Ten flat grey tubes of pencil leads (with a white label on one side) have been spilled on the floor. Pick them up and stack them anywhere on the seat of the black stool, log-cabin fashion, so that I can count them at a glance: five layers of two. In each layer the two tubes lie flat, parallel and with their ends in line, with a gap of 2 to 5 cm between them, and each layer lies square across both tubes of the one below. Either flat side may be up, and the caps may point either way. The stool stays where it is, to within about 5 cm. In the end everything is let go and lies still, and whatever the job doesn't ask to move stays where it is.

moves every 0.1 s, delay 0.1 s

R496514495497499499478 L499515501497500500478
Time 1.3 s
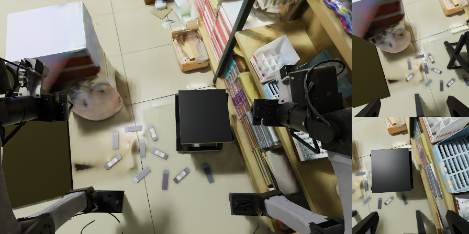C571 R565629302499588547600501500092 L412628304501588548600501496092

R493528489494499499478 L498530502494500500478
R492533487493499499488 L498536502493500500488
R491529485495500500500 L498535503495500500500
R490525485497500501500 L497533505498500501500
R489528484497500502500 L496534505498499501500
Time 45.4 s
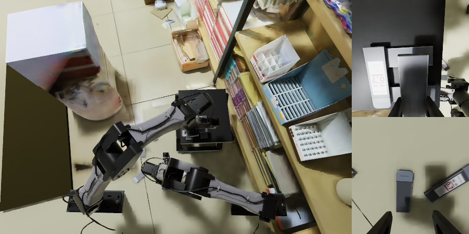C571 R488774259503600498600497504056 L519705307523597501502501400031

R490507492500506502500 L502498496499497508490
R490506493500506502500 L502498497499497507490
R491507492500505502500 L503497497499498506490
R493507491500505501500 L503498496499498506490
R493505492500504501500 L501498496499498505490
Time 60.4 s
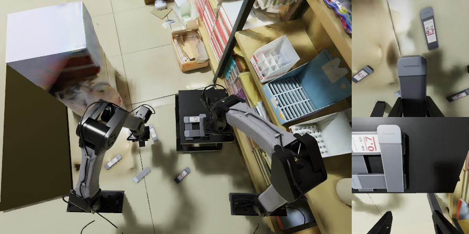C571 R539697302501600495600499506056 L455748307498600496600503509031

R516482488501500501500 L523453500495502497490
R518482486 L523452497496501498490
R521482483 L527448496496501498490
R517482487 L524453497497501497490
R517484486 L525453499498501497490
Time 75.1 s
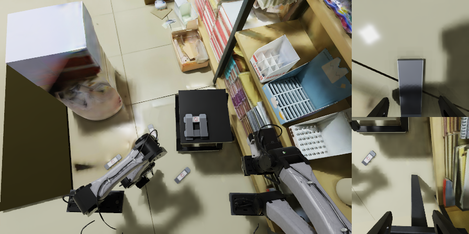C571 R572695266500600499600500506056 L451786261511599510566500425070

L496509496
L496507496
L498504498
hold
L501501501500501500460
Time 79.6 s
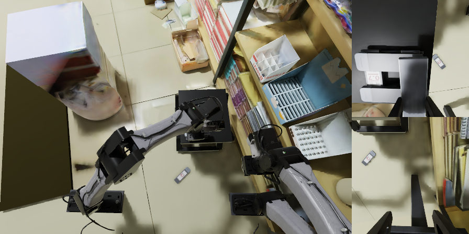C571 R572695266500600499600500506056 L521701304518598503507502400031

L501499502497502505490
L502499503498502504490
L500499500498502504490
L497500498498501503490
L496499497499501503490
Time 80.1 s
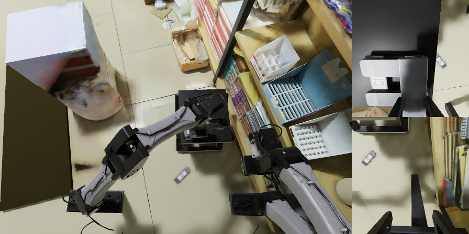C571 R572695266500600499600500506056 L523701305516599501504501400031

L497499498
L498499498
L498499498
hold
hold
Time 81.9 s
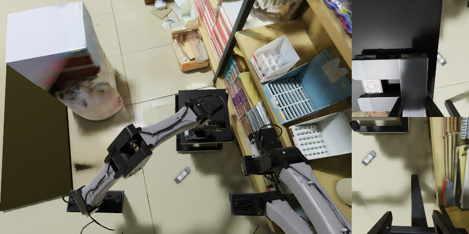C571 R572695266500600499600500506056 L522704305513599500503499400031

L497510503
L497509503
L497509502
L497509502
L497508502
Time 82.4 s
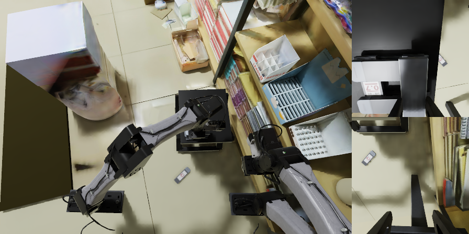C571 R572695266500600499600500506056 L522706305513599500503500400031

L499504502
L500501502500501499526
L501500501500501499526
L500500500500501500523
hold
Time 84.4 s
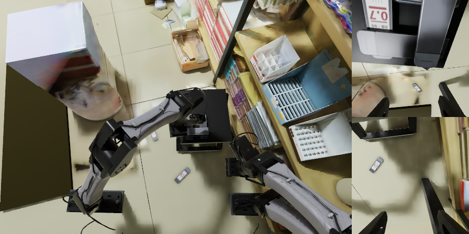C571 R559705265499600503600501495069 L497701308497600497516498401069

R482527499504515498500 L449479499500489509500
R484525499505515499500 L449483497500489509500
R485524498505514499500 L450485496500489509500
R486523498505513498500 L451487495500489508500
R486523498504513498500 L453491496500490507500
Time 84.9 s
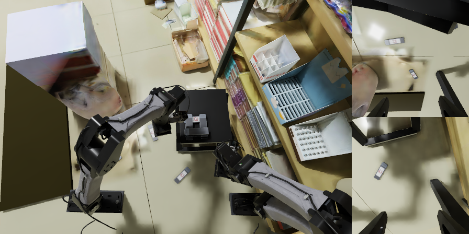C571 R551713264500600506598501483069 L478703308486599493529497404070

R487523498504513498500 L454494496501490507500
R488522498505512498500 L457497497502490506500
R487522499505512497500 L462502499503490504500
R486522499506512497500 L465506500504491503500
R486521500506512498500 L468509501505491502500
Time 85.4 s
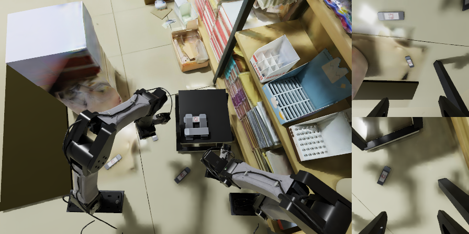C571 R545721263504600509596499473069 L460709305478596484540495409070

R483519503507512499500 L471513501506492501500
R482518504507512499500 L474515501506492500500
R483519503506511498500 L476517502507492500500
R485519501506511498500 L478520502507493499500
R487520500506511497500 L479524501507494498500
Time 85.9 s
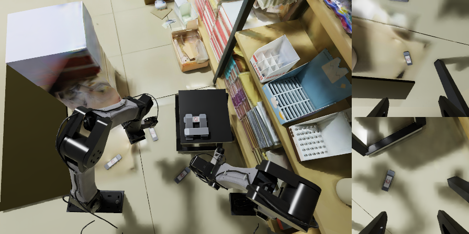C571 R537728263506599513593499462069 L447720301477596482550495414070

R489521499505511497500 L480527500507494498500
R488523498505511497500 L481531499507495497500
R488524498505511497500 L482535498506496496500
R488525497504511496500 L483537496506497496500
R489526497504511497500 L484537496506497494500
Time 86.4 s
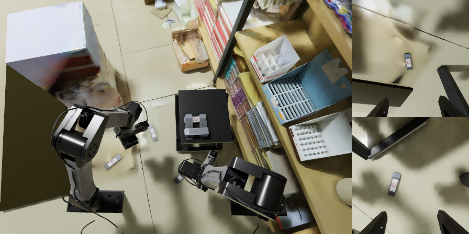C571 R529735262509598516588500453069 L437732298481597484557498418070

R491527497503511497500 L485536496508498493500
R494527496503510496500 L486535497509498492500
R495529495502510496500 L486534497510498490500
R495529495501510497500 L486534498511499489500
R497530494500509497500 L485533499512499488500
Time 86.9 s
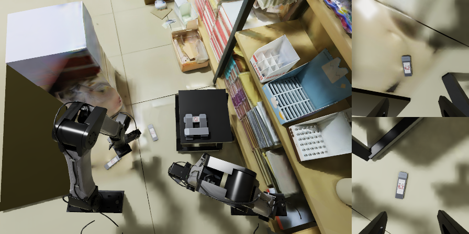C571 R521745263510598516582501443069 L428747291487598488561498421070

R497532494498509498500 L485532499513500487500
R497534492497508498500 L485530500514501487500
R498532490496507499500 L487525504515502487500
R497536489494508500500 L486524505516502487500
R495541488492508502500 L485524503516503487500
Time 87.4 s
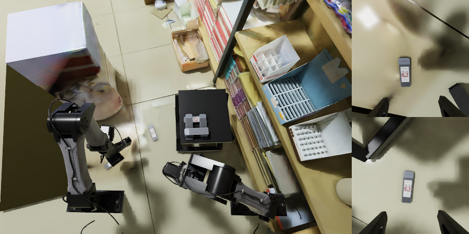C571 R515755264510598515576502435069 L418761284500600497566497424070

R495542488491508502500 L486522502515503488500
R498539489491507502500 L489519502514504490500
R500533490492506502500 L492515505513505491500
R502529492492505502500 L494512506512505492500
R505526492493505501500 L495510507510504493500
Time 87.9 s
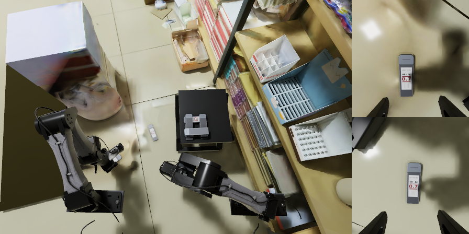C571 R508767263504600508572503431069 L411771279512599507567498426070

R507523492493504500500 L495508510510504494500
R509521491494504499500 L496507511509504495500
R511519491494503498500 L497505509507503496500
R512519491495503498500 L498505507506503496500
R513519491495503498500 L498504507505502496500
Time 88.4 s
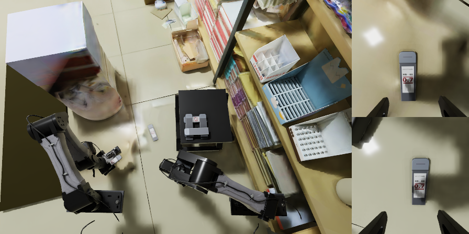C571 R505772263499600504570503429069 L408775278516598513566499425070

R513519491495503498500 L498505506505501496500
R513517490495503497500 L499503506505501496500
R514514491496503497500 L500501507504501496500
R515511490496502496500 L501500508504501497500
R517511490496502496500 L502499509503501497500
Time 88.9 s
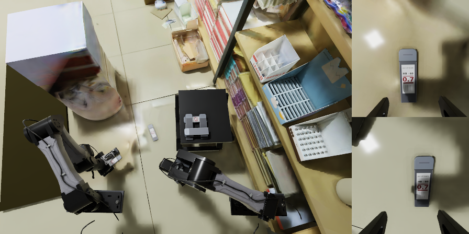C571 R503775263497600502569504428069 L407777277518597516565500424070

R518511490496502496500 L503499507503501497500
R518511490496502495500 L503499507503501497500
R516509491497502496500 L503499507502501497500
R512505494498501497500 L502499506
R508502496 L502499503
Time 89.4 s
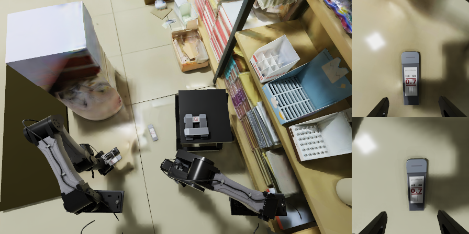C571 R506777262499600500568501427069 L407777278519597518565501424070

R506501497 L502499500
R505501498 L502499499
R503500499 L501499498
R502500499
hold
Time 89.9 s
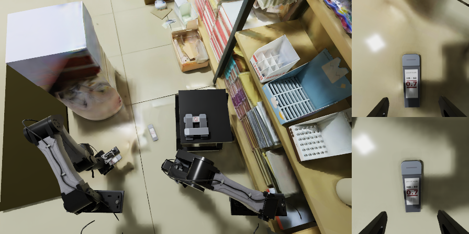C571 R507777261500600499568499426069 L407777279521596518564500424070

hold
L499499502
L498499502
L498499502
L496514501501498501500
L495529501501497501500
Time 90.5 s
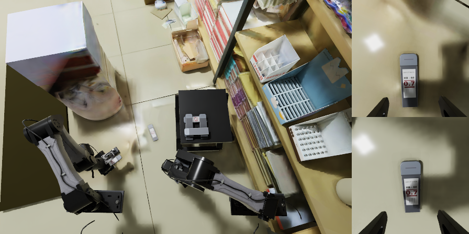C571 R508777261500600499568499426069 L408777278521596517564499424070

L497528498501497501500
L501524492
L501518494
L498515500
L498512500
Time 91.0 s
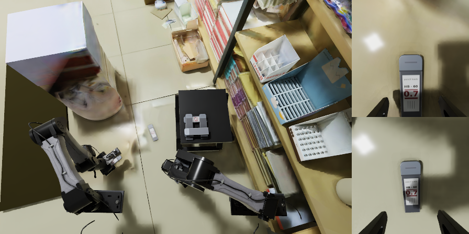C571 R508777261500600499568499426069 L407785279521596518566499424070

L499507498
L499506498
L500505497
L500506497
L500506496
L500505496
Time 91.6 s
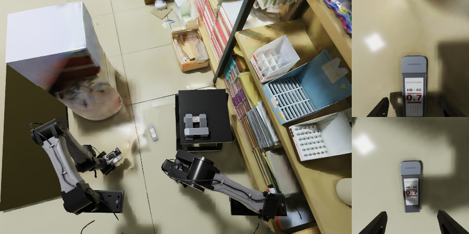C571 R508777261500600499568499426069 L407787279521596518566500424070

L500504497
L499502500
L498501500500499501460
L499500500500499500460
L499500499499499500460
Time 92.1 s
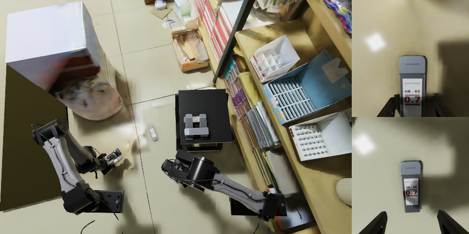C571 R508777261500600499568499426069 L407788279520596519566501425042

L500500499499499500469
L500500499499500500470
L500500499499500500470
L500500499499500500470
L500492499
L500483499
L511463504499503500490
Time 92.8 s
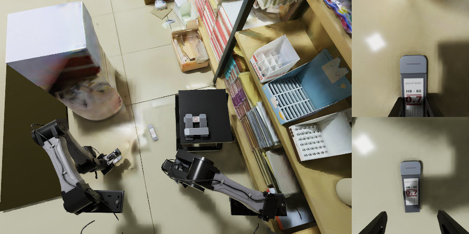C571 R508777261500600499568499426069 L407788278520596519566501425031

L521443511500506500490
L530434521501510500490
L536434525501511500490
L538440521499510499490
L539444514497509499490
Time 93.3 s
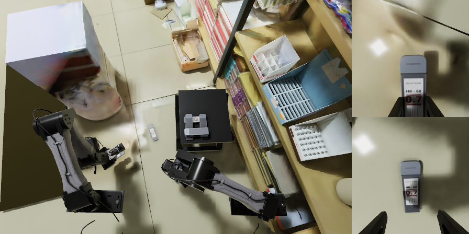C571 R508777261500600499568499426069 L418764287522596520554505416031

L538447509495508499490
L538448506493508500490
L538448504492508501490
L538449503492509502490
L537447502493508500490
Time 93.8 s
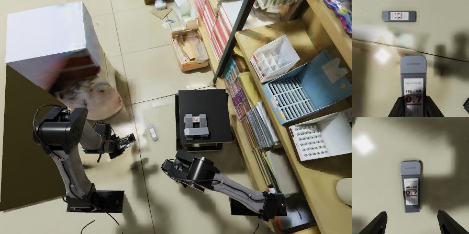C571 R508777261500600499568499426069 L433745295525595517542506409031

L537443507495507497490
L539441509497506493490
L543441509498507490490
L551445509498508489490
L557447510497509489490
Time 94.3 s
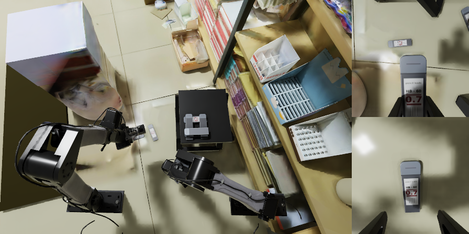C571 R508777261500600499568499426069 L448724302530594515531505405031

L556455510497508491490
L550462509498506493490
L544468507498504495490
L543472507498504496490
L545474510498504497490
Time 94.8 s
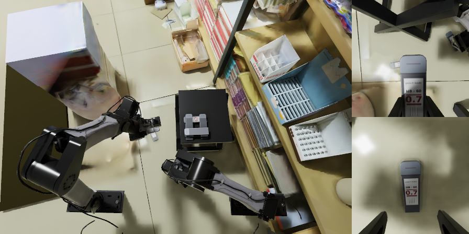C571 R508777261500600499568499426069 L467711308538592511522502403031

L544479510498505498490
L543485508497505500490
L542488507497504502490
L542488508497504503490
L542489509498504503490
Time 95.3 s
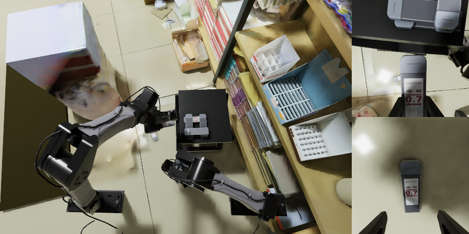C571 R508777261500600499568499426069 L485704313539592508515502401031

L541490509498503504490
L535493507498503505490
L536494507498503506490
L536495507498503506490
L534496506499503506490
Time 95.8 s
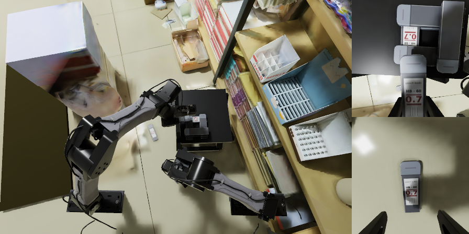C571 R508777261500600499568499426069 L503701319536593504510501400031

L530497503499503506490
L524498501498502506490
L520498502498502506490
L516499501499502505490
L512499499499502505490
